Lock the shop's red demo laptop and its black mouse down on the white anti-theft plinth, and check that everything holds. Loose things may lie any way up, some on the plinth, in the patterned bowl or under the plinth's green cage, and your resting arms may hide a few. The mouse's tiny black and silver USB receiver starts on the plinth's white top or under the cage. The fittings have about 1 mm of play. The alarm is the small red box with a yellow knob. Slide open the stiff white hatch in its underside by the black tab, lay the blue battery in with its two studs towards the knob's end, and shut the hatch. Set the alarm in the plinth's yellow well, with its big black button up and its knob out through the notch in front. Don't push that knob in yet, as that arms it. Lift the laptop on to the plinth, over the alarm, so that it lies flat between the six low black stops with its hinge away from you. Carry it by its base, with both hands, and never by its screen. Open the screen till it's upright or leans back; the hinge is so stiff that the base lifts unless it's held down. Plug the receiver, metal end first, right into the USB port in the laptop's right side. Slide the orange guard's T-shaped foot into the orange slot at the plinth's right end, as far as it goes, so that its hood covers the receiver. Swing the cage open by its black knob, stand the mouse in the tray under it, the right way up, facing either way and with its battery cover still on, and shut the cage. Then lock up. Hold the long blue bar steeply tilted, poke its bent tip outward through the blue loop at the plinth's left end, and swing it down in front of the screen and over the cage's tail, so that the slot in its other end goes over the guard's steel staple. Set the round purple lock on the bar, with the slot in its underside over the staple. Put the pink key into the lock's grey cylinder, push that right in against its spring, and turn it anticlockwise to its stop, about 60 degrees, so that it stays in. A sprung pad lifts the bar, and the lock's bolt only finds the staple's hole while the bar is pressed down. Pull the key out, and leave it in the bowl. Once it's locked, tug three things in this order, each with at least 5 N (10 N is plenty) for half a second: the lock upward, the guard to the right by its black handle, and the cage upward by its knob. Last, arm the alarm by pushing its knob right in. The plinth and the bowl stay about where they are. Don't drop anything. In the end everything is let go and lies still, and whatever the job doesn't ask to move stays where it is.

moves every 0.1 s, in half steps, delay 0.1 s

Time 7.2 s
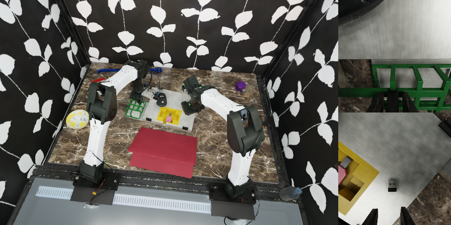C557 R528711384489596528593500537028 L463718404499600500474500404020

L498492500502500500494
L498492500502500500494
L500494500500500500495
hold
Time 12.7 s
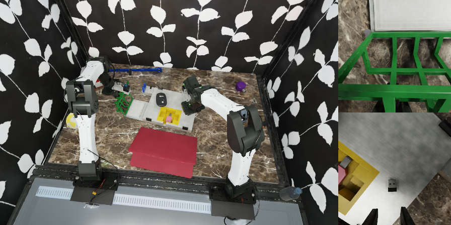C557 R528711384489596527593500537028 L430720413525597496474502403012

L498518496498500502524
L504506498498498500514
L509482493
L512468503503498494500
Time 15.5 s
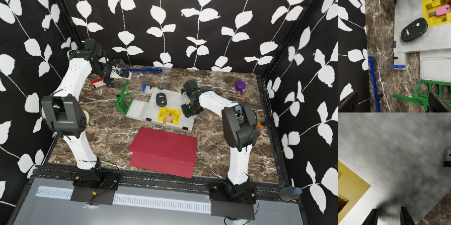C557 R529721387488596526592500540028 L453671405567567532481557420084

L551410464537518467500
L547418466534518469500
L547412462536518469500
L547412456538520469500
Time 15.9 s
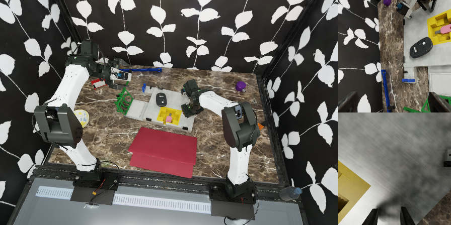C557 R529721387488596526592500540028 L458661399576554535483569430084

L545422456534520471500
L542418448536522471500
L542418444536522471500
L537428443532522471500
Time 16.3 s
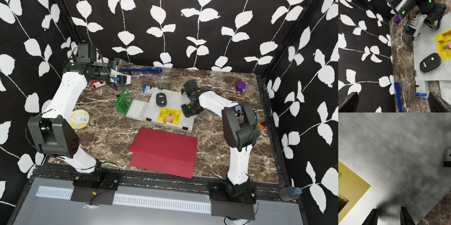C557 R529721387488596526592500540028 L463653391585540534486579440084

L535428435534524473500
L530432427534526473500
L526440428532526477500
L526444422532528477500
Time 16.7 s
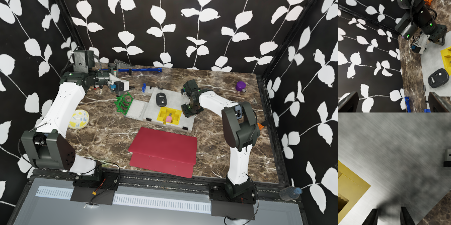C557 R529721387488596526592500540028 L467646381592527529490587451084

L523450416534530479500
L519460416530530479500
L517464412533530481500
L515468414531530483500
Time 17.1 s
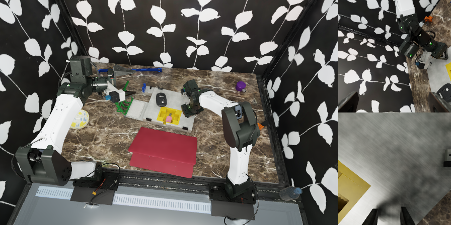C557 R529721387488596526592500540028 L469641368597516520493593463084

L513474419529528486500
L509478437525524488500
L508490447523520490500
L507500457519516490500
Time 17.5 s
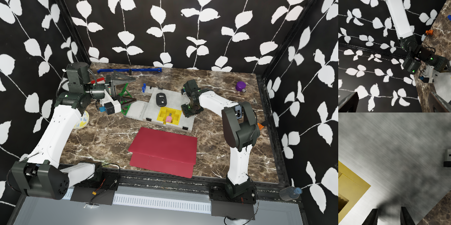C557 R529721387488596526592500540028 L471639358599509511495596473084

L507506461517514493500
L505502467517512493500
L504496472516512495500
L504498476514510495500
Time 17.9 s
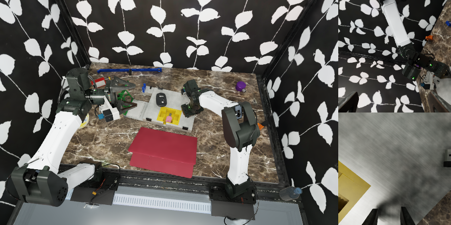C557 R529721387488596526592500540028 L471641354600506506496597477084

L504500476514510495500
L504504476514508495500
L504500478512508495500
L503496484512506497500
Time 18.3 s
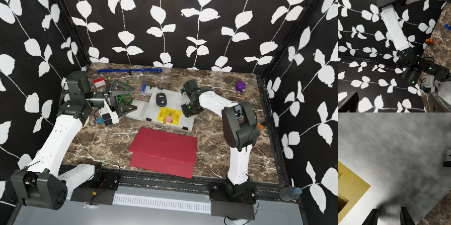C557 R529721387488596526592500540028 L471642351600504504497598480084

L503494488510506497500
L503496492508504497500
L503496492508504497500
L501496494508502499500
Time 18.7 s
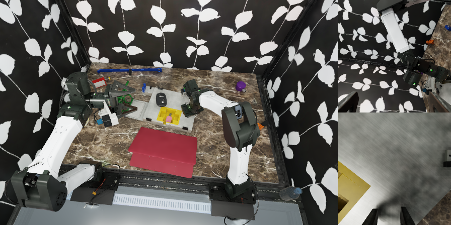C557 R529721387488596526592500540028 L471642350600503502497598481084

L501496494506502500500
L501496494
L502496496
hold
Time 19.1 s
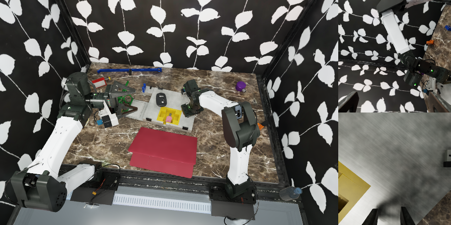C557 R529721387488596526592500540028 L472641349600503502497598483084

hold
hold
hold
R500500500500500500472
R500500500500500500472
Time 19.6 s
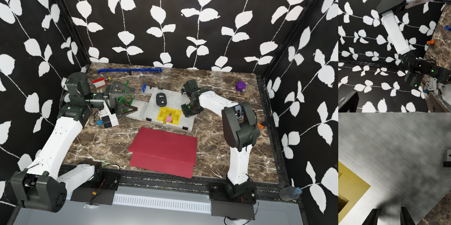C557 R529721387488596526592500540011 L472641349600503501497599484084

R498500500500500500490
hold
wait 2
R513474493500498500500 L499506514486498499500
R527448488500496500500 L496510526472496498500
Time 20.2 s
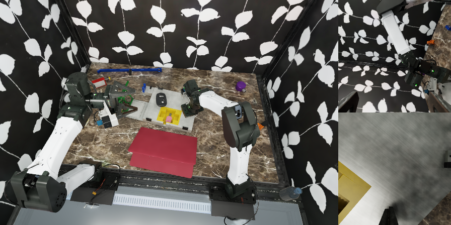C557 R528721387488596526592500540000 L472641349600503501497599484084

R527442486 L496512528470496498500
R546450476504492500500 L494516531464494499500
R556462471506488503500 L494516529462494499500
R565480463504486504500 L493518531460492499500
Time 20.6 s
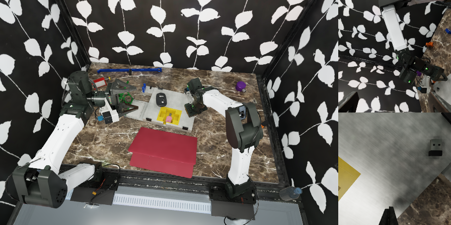C557 R535717385489596525591500541000 L472642353600503502498596471084

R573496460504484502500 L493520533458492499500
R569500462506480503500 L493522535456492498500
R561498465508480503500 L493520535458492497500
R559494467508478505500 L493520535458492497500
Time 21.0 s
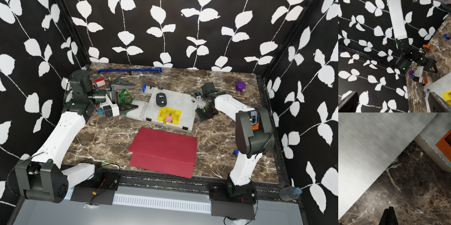C557 R549720377489597521589500545000 L472645357600502503499589454084

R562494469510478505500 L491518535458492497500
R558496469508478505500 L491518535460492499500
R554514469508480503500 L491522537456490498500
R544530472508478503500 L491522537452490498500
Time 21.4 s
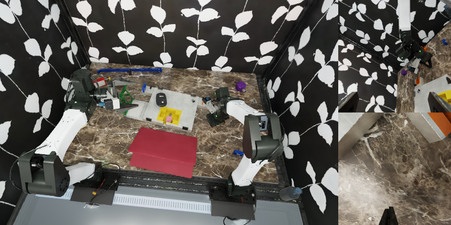C557 R561722373487597521587500549000 L471647361600502505501579439084

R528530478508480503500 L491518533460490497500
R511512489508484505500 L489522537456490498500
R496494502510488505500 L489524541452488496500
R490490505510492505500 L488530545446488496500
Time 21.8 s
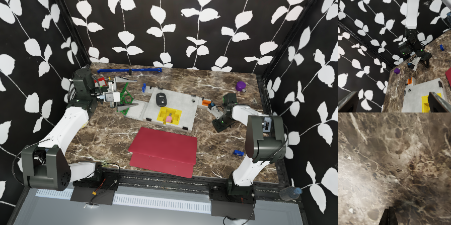C557 R566727370486597521584500554000 L470649365600502507504565425084

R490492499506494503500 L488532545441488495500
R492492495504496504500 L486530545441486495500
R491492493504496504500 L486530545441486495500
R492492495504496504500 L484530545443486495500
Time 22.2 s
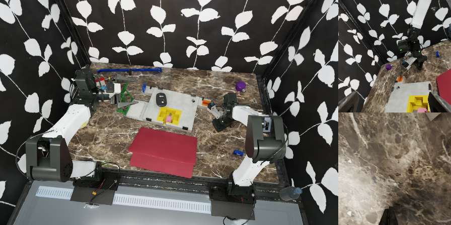C557 R566727370485596522583500556000 L469653370600502509507543410084

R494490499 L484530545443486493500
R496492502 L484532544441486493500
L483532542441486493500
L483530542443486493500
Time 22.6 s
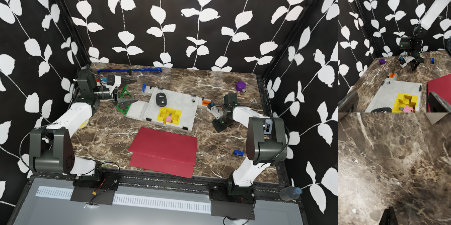C557 R565726370484596524582500557000 L468658375599502512511516402084

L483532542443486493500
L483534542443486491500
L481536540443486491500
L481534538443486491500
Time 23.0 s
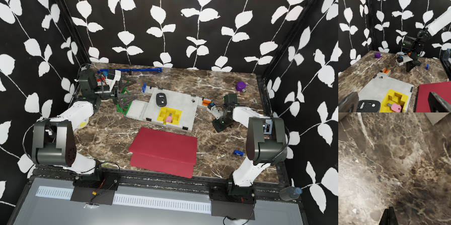C557 R565726370483596524582500557000 L466662380599502515515489402084

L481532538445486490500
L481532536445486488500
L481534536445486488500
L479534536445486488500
